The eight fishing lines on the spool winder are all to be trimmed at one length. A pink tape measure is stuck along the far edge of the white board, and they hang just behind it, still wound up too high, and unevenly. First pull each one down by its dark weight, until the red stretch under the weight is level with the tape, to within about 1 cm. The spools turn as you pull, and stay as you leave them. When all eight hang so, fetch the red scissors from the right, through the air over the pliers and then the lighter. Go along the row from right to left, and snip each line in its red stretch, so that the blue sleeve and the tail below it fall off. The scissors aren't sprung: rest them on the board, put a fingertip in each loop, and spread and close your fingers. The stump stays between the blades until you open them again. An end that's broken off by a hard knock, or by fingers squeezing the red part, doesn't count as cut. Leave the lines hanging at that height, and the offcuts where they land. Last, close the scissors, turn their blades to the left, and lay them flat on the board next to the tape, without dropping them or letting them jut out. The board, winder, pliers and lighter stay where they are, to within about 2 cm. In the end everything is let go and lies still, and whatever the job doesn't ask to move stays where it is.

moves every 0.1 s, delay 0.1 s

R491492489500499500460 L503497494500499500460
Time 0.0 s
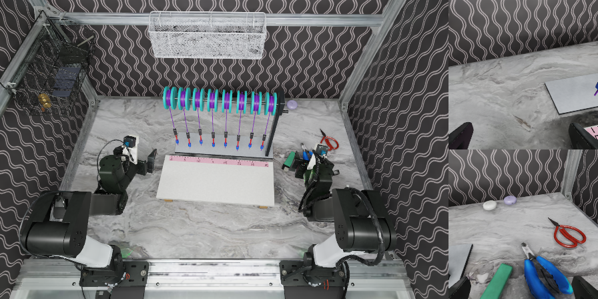C555 R581705384515528595598508483091 L430699388521527594597507477090

R481485478500499499460 L505494489500498499460
R464473466501498498461 L510489481501497498461
R454468460502499498481 L514484477502495498481
R445481468499501498490 L519485479502494497491
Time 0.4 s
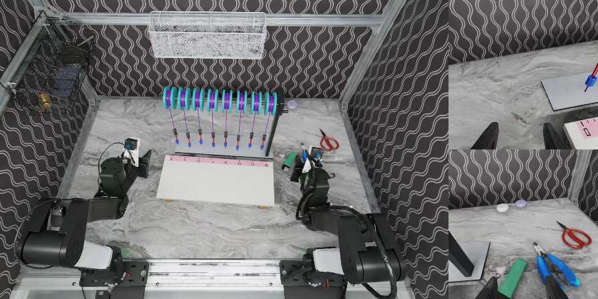C555 R571697378509523597599507489038 L433697384520527594597507477037

R442499478495504497500 L521490484500492497500
R442511492493507496500 L522495490499491497500
R442503501496509496500 L522498494499490498500
R441489506502510498500 L521495497500489497500
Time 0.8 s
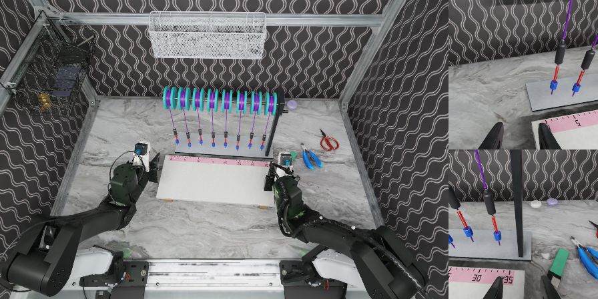C555 R545696370500527596600502499033 L444694378520525595597505478033

R438481508506510501500 L522490500502488497500
R436483508506509501500 L523487503503488496500
R435487507505508500500 L523485503503488496500
R445489505504507500500 L518486503503488496500
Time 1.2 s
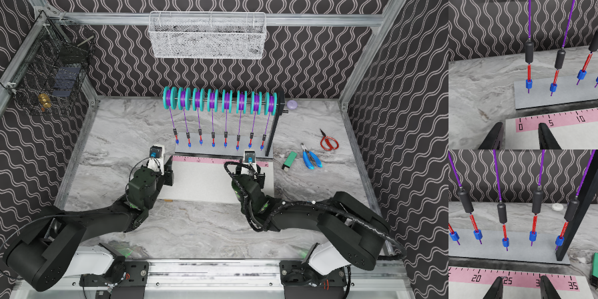C555 R520694372501525597600499499033 L454694375516526595598504482033

R454490504503506500500 L514487503503489497500
R478494502502506500500 L505490504502491497500
R494496501501506499500 L500493504501493498500
R504498501501505499500 L497493504501494498500
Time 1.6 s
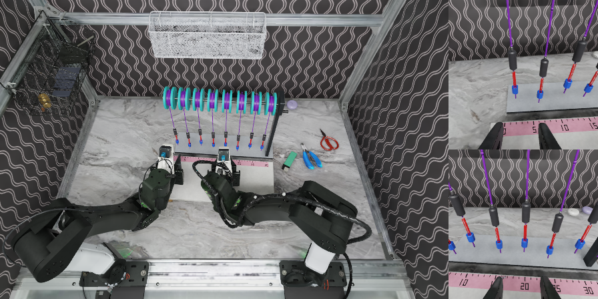C555 R504692373503523597600499497033 L460692375510524596599502489033

R504497501501504499500 L499494504501496499500
R502497501501503500500 L501493503502498499500
R502497501501503500500 L502494503
R501497501 L502494503
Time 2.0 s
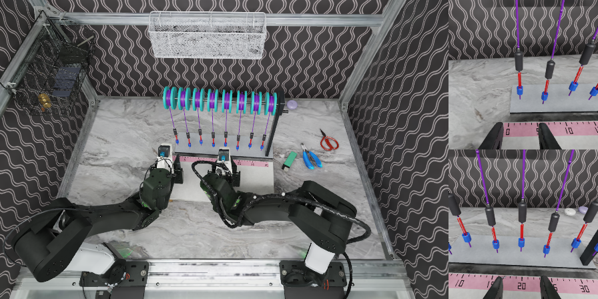C555 R505692373505522597600499496033 L459692376507524597600502492033

R500498501 L501495502
L501496501
hold
hold
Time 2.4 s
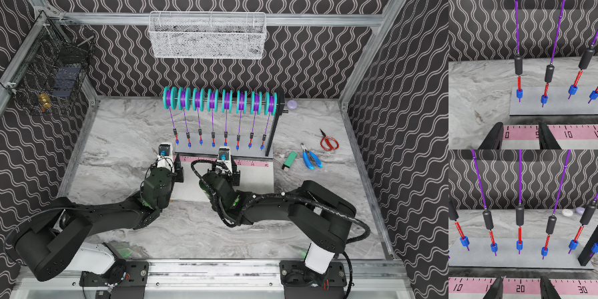C555 R505691374507522597600499493033 L459691376507523597600501493033

hold
hold
R500493514500500501500 L499492515
R501485528500500502500 L498486529503500500500
R501483538 L499485540
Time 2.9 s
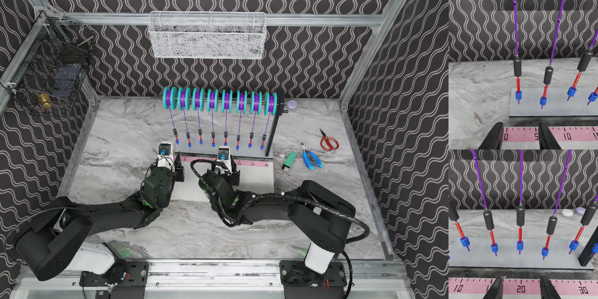C555 R505690375507521597600500493033 L460690378507522597600501493033

R503487543 L500490541
R501497537499497498500 L503495535500504502500
R498502532498496498500 L504498530499504502500
R497503523499495498500 L503502521499504502500
